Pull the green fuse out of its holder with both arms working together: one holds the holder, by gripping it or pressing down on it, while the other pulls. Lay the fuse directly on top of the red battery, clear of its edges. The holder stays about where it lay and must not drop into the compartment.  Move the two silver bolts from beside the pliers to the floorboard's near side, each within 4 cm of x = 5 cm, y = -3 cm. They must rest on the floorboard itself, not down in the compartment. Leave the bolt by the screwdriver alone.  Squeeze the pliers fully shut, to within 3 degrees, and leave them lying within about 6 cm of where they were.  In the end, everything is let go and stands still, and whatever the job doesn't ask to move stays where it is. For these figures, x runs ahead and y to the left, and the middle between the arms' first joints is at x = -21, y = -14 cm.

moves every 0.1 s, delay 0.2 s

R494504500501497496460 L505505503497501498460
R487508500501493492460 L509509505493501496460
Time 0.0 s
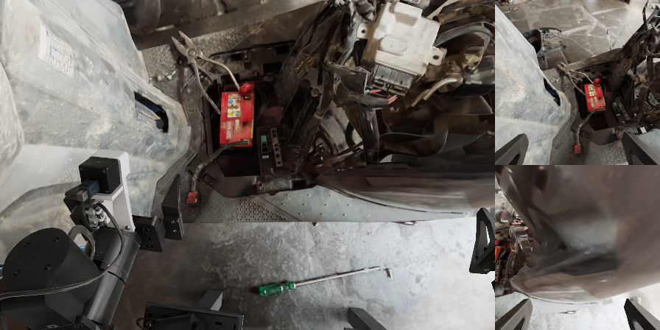C579 R580620248504556583600502493092 L452619264511551585599503485092

R473518501503485484460 L520520510485502493460
R463518500508479475460 L528528514479502491473
R452520500514472467460 L538535518471500490483
R446521502518468461477 L542540520466497491500
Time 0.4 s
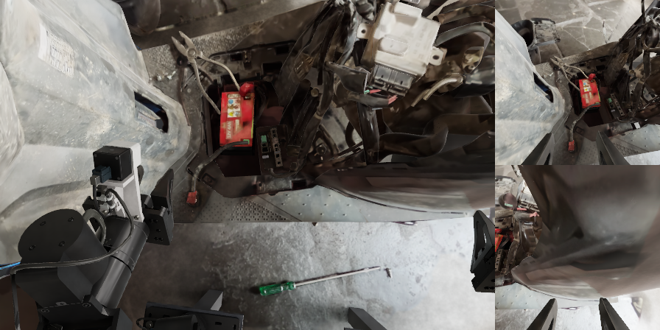C579 R572629248498559581600494507023 L457625268518561577598496481030

R444523504520467459495 L544544521463494494500
R444522506522467459500 L544546520462491497500
R445519510522469461500 L542547518464488502500
R446519514520471462500 L541548517465486505500
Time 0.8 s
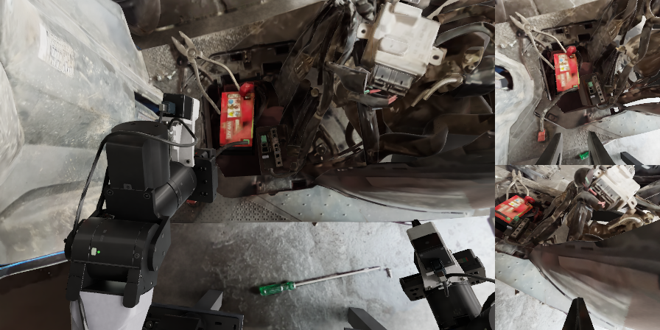C579 R549642248481553583580459544000 L474641278524584548597482483026

R446519523515475462500 L535549514469486508500
R447522532510479463500 L529549513473486510500
R451524543507485465500 L518546508477488511500
R454519550507488468500 L511543505481490511500
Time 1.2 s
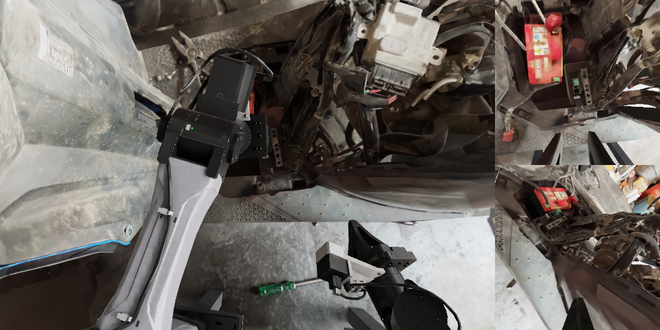C579 R528655252472557577538432563000 L489658288517596522599483497026

R456504560510492475500 L504536501484492509500
R456495566512494481500 L500531500487494508500
R461497561512496486500 L498522497490496506500
R466504554509497489500 L498516496491497506500
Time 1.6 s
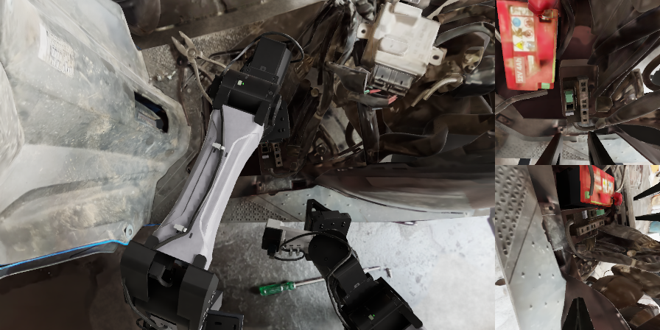C579 R514669265484569571504429570000 L493671292509599509599490506026

R475507541506498492500 L497509493493498505500
R479507534504499495500 L497505493494499504500
R484503526504500497500 L497503490494499504500
R487501520503500498500 L497503490494499504500
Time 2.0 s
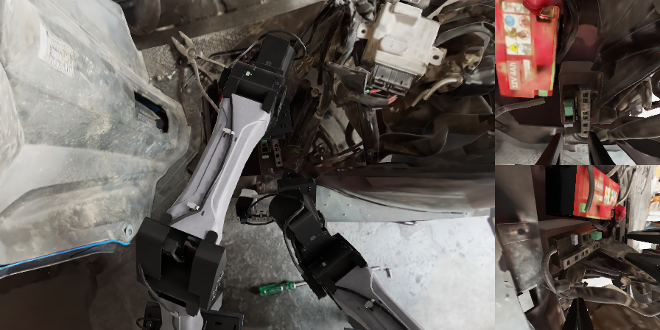C579 R505676278490569571494428569000 L494675294508599506599492509026

R491496514503500499500 L497503490494499504500
R493493511504500500500 L496503490494500504500
R494492509504500500500 L496504490495500503500
R494493509503500500500 L497503492496500502500
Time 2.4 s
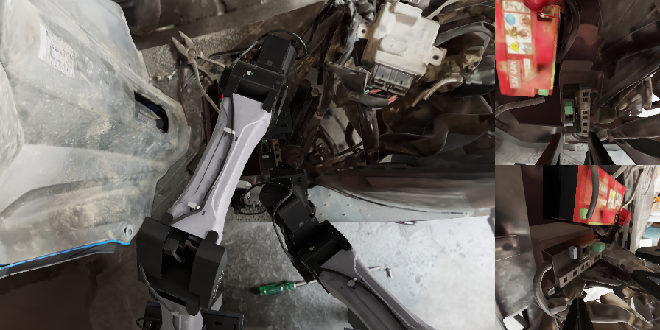C579 R503678281491570571493428569000 L494675293506600504599493509026

R494493508503500500500 L498501495
R494493508503500500500 L499501497
R495494506
R497497504
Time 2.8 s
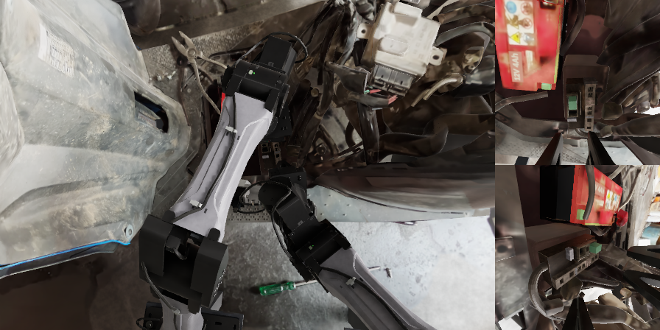C579 R503677282491568572493427568000 L493675291505600501599495509026

R498498502
hold
hold
hold
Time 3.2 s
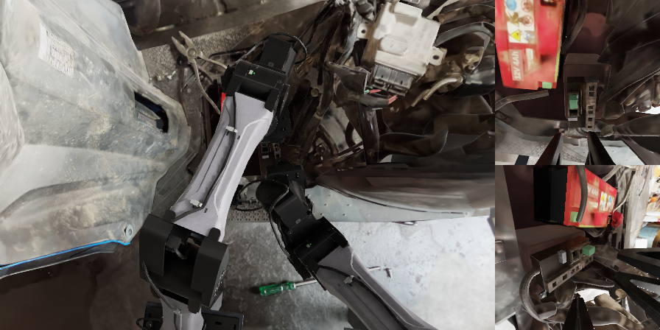C579 R502676283492567573493426567000 L493675291505600501599495509026

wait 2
R499505504 L500507502499500501500
R498510509499501499500 L499515503497499501500
R497516515498502499500 L499523505496499502500
R498518518497503498500 L498526506495499502500
R500517514497502498500 L498521506496499502500
R501516509497502498500 L498515506
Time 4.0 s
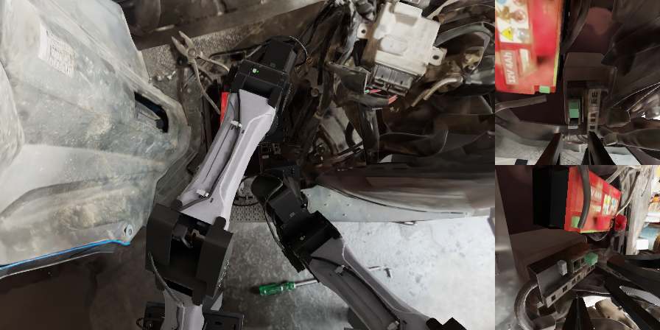C579 R499680287493569572491427568000 L493682291502600496600498510026

R506514502497502498500 L498507504
R508513499497502498500 L498501504
R510511497497502499500 L498500504
R510511496497502498500 L498500504
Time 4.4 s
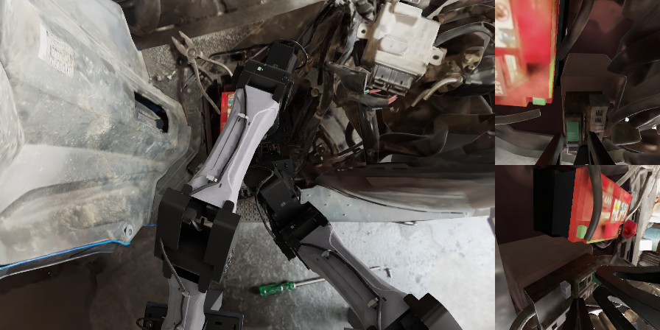C579 R498684288494570571490429570000 L493686291501600493600499510026

R510511496497502498500 L498500504
R510511496497502498500 L498500504
R510510496497502499500 L498500504
R510510496497502499500 L499500503
R510510496497501499500 L500500503
R509510496497501499500 L500500503
R507510495497501499500 L499500502
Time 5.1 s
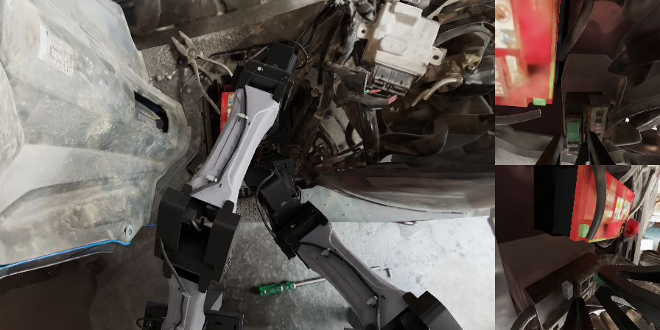C579 R499684289494570571491429570000 L493686292501600493600499510026

R506510494496500498500
R505510494496500498500
R505510494496500498500
R505509494496500498500
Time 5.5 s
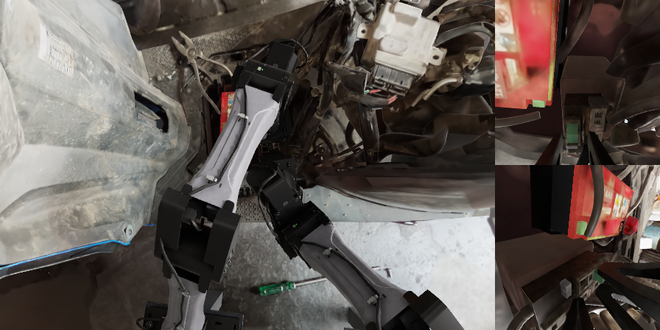C579 R499684289494570572492428569000 L493686292502600494600499510026

R505509494496500498500
R505508494496500498500
R504508495497500498500
R504508495497500498500
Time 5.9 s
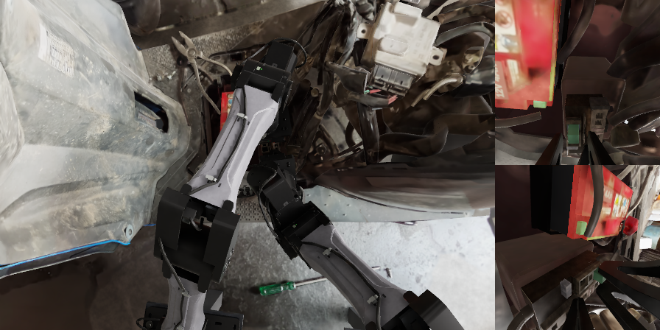C579 R499685289494569572492428569000 L493686292502600494599499510026

R504507495497500498500
R504507495497500498500
R504507495497500498500
R504508495497500498500
R504507495497500498500
R504507495497500498500
R504507495497500498500
R504507495497500498500
R505510493497500498500 L499500501499500500481
R506512492497500498500 L498500502499500500481
R506512492496500498500 L498500502499500500492
R506512492496500498500 L499500502
R506512492495500497500 L499495502501500499500
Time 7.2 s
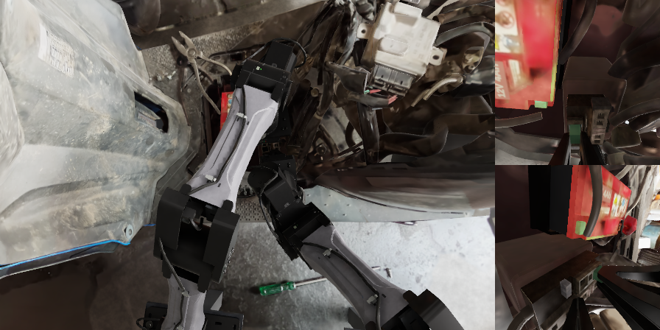C579 R499684289494568573493427568000 L493686292501600494599499510010

R506512492495500497500 L499489502
R506512492495500497500 L499480502504500498500
R506512492495500497500 L499470503507500497500
R506512492495500497500 L495461507509500496500
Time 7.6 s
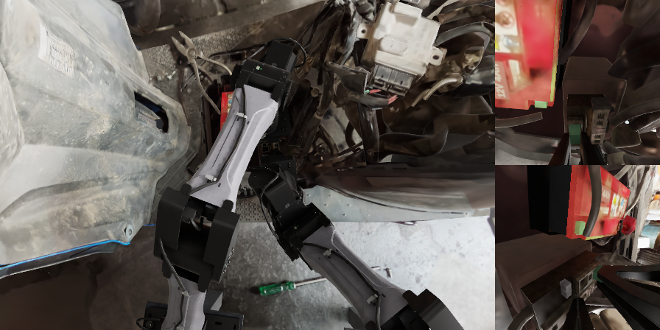C579 R499684289493568573493427568000 L493686292501600494599499510010

R506512492495500497500 L491451511511500496500
R506512492495500497500 L479459521510500497500
R506512491495500496500 L469472530507500498500
R506512492495500496500 L464493529502501501500
R506512492495500497500 L464512524497503502500
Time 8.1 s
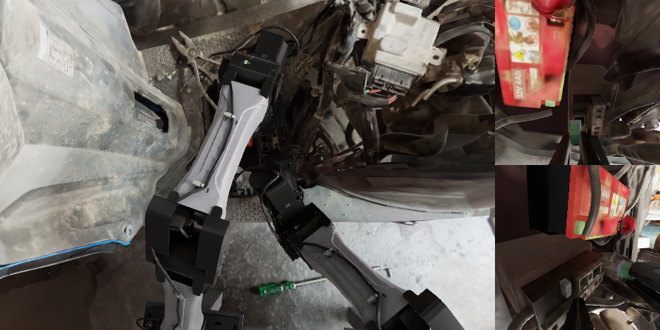C579 R500684289493568573493427568000 L488677300505600504599494513010

R505512491495500497500 L477532510491505503500
R505512492495500497500 L488539499488505503500
R503505495496500498500 L498531494490505503500
R501498499498500499500 L501521494492504502500
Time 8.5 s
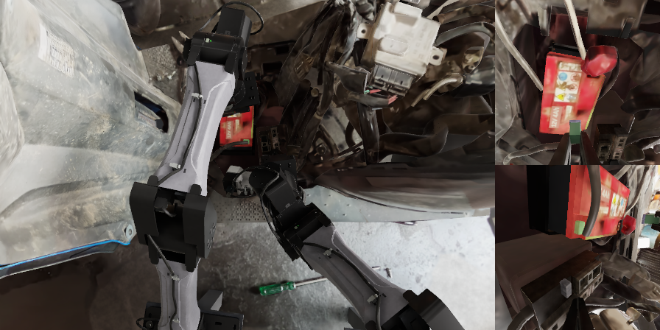C579 R500684289493568573493427568000 L477684308504600501599496515010

R500481499501500501500 L503512494495504501500
R500463500505500504500 L503509494495503501500
R507445489507499505500 L503506493496503501500
R510427480510497507500 L503505493496503501500
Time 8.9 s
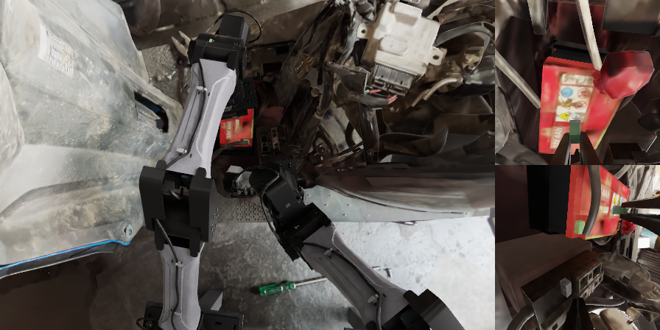C579 R502684287495570571492429570000 L477690308502600497599498513010

R516418466512493508500 L502503493496503501500
R518412459514490510500 L502502493497503501500
R524417453516488510500 L503502493497503501500
R526424451517488510500 L503502493497503501500
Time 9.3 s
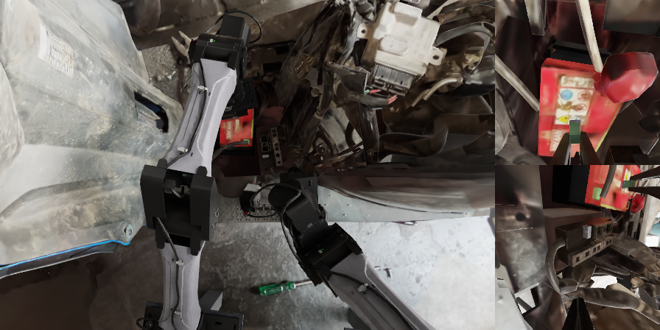C579 R513675274494572569491431572000 L477690308502600497599498513010

R533429454522491511500 L503502493497502500500
R538431457525494511500 L503502494497502500500
R544434466530500511500 L502502496
R546435474532504510500 L501502497
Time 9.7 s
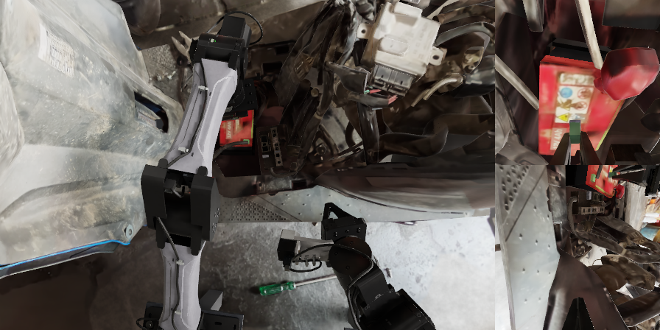C579 R529662254487565575492424565000 L477690307502600495599499511010

R544442482531507507500
R540445486530509505500
R531447490528508503500
R524450491526507501500
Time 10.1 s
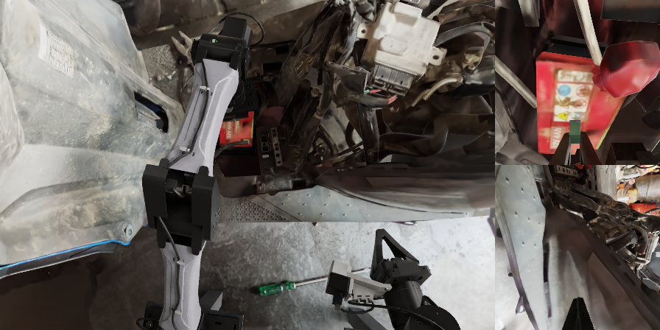C579 R551653244497545589507411546000 L477690307502600494599499511010

R515450495524504500500
R509450497522502499500
R502452500521499500500
R497452502520497500500
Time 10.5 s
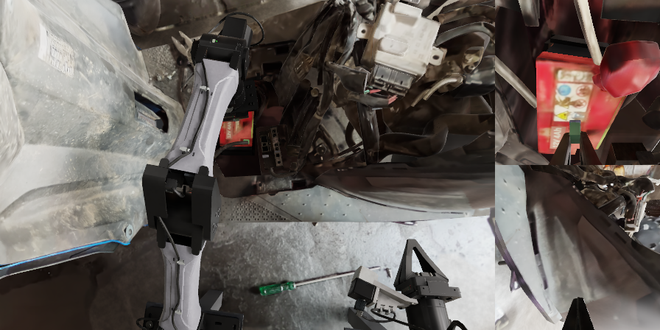C579 R558651241506540591511409540000 L477690307502600494599499511010

R494451503520496500500
R494451503520496500500
R494450503520496500500
R494450503520496500500
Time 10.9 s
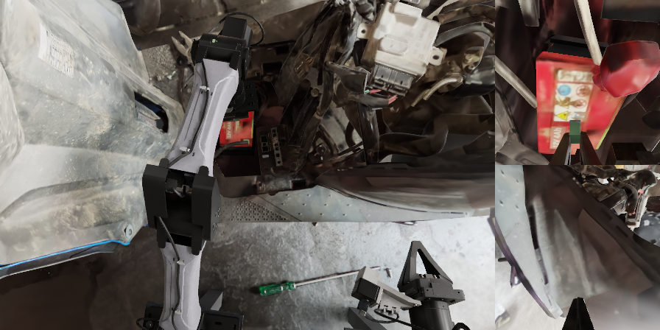C579 R559652240506541591511409540000 L477690307502600494599499511010

R495452503519497500500
R497455504518498501500
R498460504516499501500
R498468504513499501500
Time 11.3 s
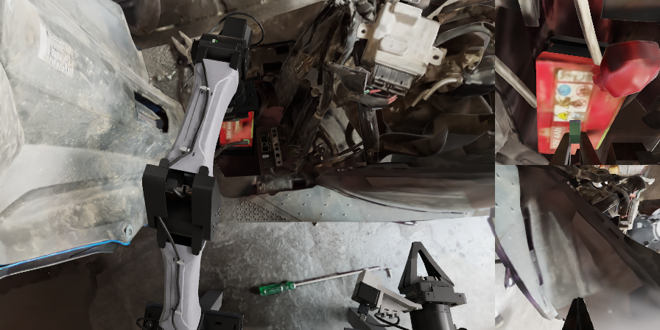C579 R558648240505535594509406534000 L477690307502600494599499511010

R499478503509500501500
R499486502506500501500
R500492501503500501500
R501497501
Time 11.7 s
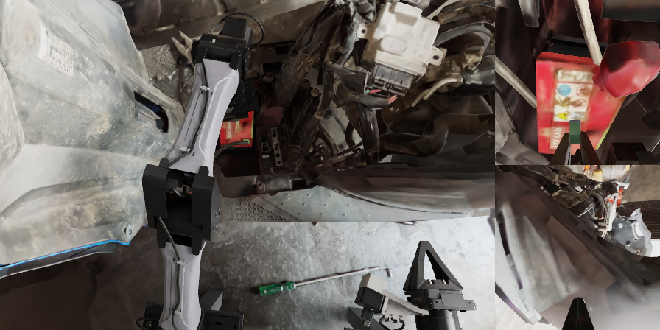C579 R558640240503525597509404525000 L477690307502600494599499511010

hold
hold
R500502500
R500503500
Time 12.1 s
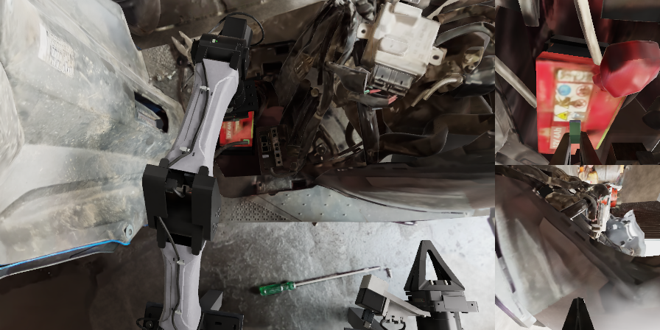C579 R557639240503523597510403523000 L477690307502600494599499511010

R501502500
R501502500
R500502500
R500502500
R501502500
R501502500
R500502500 L500500500500500500531
R500503500 L500500500500500500531
R500503500 L501499501500500500518
R500503500 L501496503
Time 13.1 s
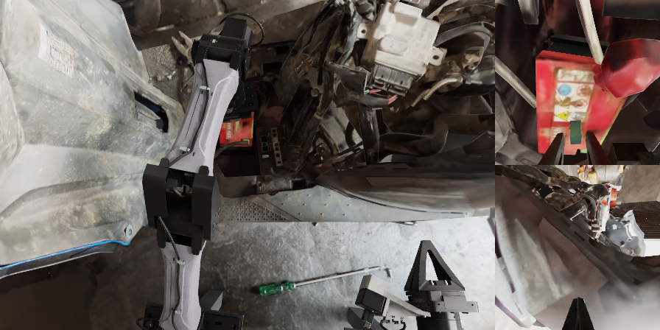C579 R557639240503523597510403523000 L477691306501600492599500511040

R500503500 L501495504
R500503500 L501494505
R500503500 L501494505
R500503500 L501494505
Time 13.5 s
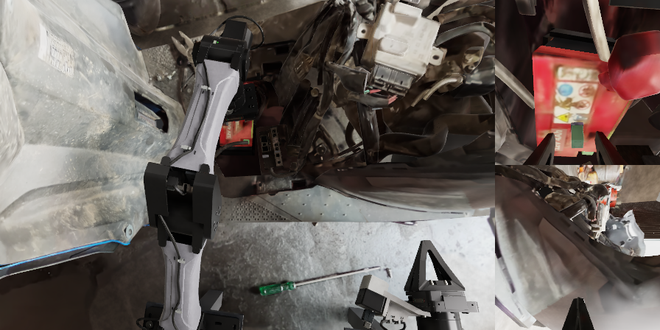C579 R557639240503523597510403523000 L477692305501600491599500511040

R500503500 L501487505504500499500
R500503500 L501479504506500499500
R500502500 L501464503509500498500
L501447503512500498500
L493438510519496501500
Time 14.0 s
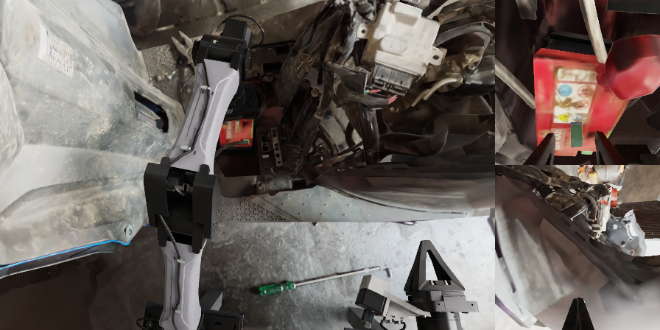C579 R557639240503524597510403523000 L477691306501600492599500511040

L485437515524493504500
L473458523527486510500
L462478535530481515500
L455492544532477518500
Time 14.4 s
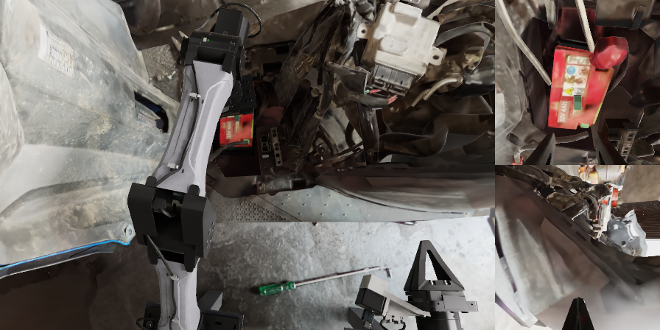C579 R557639240503524597510403524000 L475676306499600507599500514040

L452495550535474519500
L448488554538472518500
L446479556542470518500
L447473556543470516500
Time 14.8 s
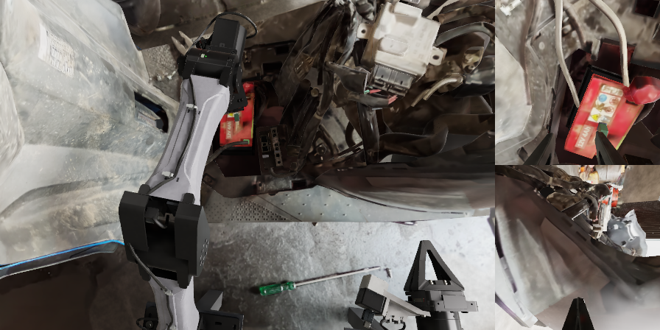C579 R557639240503524597510403524000 L464683312478595522593514533040

L448471553543470515500
L453476548538474513500
L455486543533476511500
L462498534523482509500
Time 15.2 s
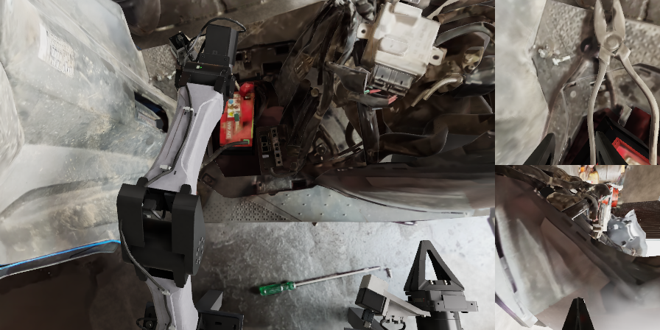C579 R557639240503524597510403524000 L452683324458582540581513558040

L468512525515486507500
L475514519509490505500
L481506519509493503500
L485493519511494503500
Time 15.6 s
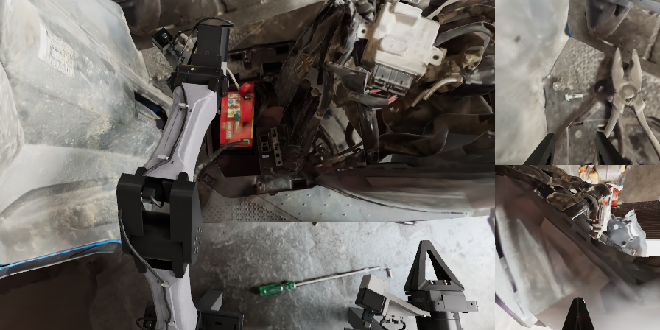C579 R557639240503524597510403524000 L445688329448575541572512568040

L487486518512495503500
L488485516511495503500
L489486515511495503500
L489486515510495503500
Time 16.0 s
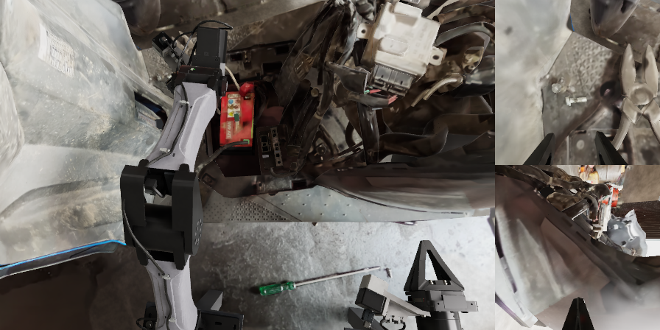C579 R557639240503524597510403524000 L444690330448575541572512569040

L489487514510496503500
L490489513509496502500
L493493509507497501500
L496496506504499501500
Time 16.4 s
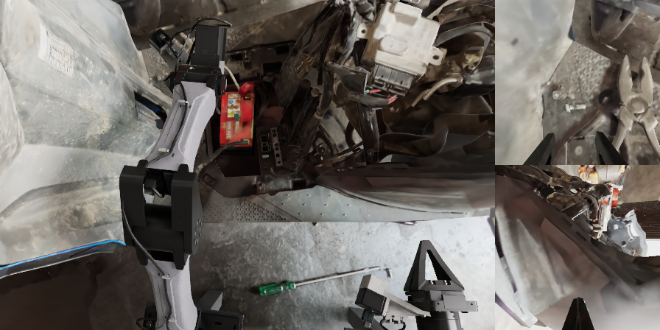C579 R557639240503524597510403524000 L442687332445571544570510571040

L500498503
L501500501
L502502499
L502502499
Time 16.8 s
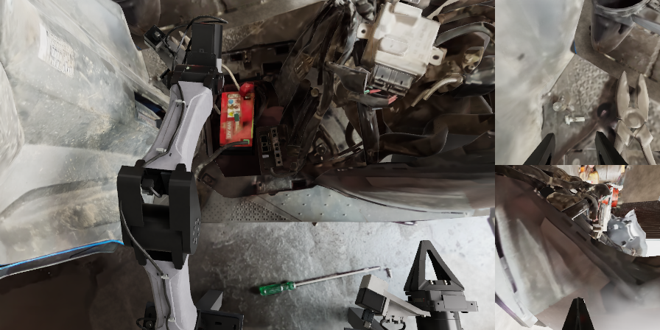C579 R557639240503524597510403524000 L441686334444569546568507573040

L501502498
L501502498
L501502498
L501502498
L501502498
L501502498
L497506501499499500500
L492509504
L489513506499498499500
L486513509499497499500
L488509509
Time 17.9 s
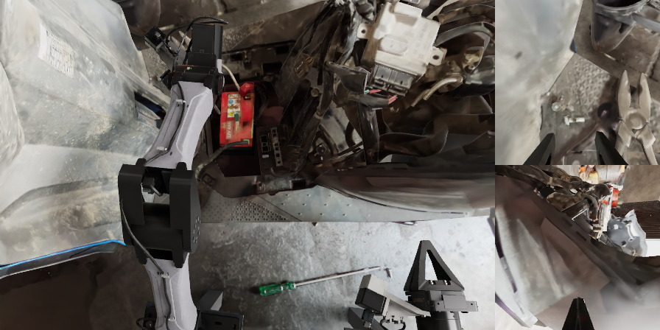C579 R557639240503524597510403524000 L440689334444570544568508573040

L493507507
L497507504499499499500
L499508505
L499509505
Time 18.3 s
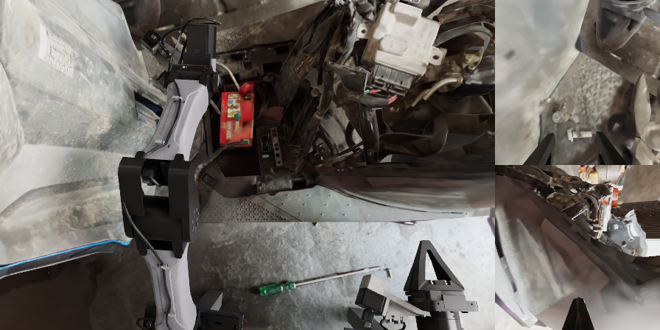C579 R557639240503524597510403524000 L437693335443570542566509574040

L499509502499500499500
L499504503
L499503503
L499503503
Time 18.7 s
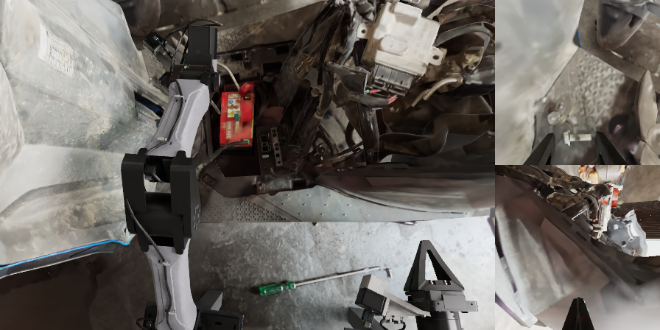C579 R557639240503524597510403524000 L437695335442570542566510574040

L499503503
L499503503
L499503503
L499503502
L499503500
L500503499
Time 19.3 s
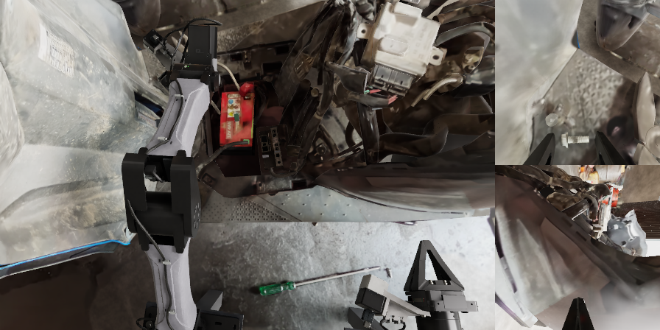C579 R557639240503524597510403524000 L437695336442570542566509575040

L500503499
L500503499
L500503499
L500503499
L500502499
L501502499
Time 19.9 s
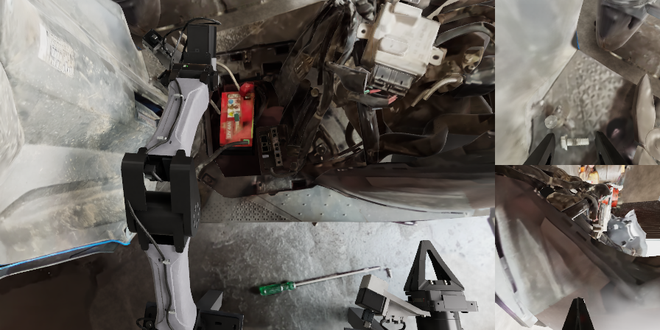C579 R557639240503524597510403524000 L437695336443570542566509575040

L500502499
L501502498499500500481
L500502498499500500481
L500502498499500501490
L500502498
